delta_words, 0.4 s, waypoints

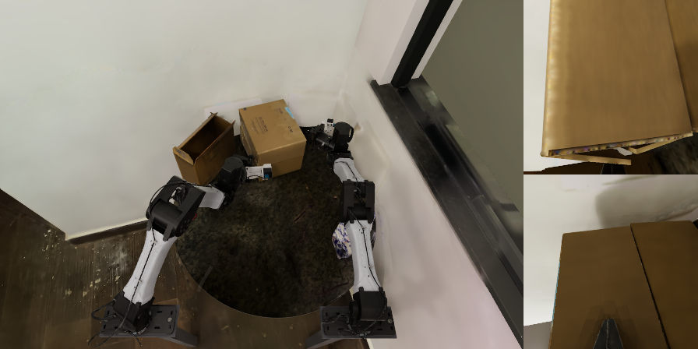R 173 971 816, -78 12 62, 3 99 -15, 0. L -22 965 671, 38 30 88, 10 93 -36, 0. Camera 1114, 2 85 53, 100 -2 0

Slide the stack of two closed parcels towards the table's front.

R right 5 up 4 away 3 cw 1 L left 7 up 20 away 5 tipaway 2 ccw 1 tipright 1
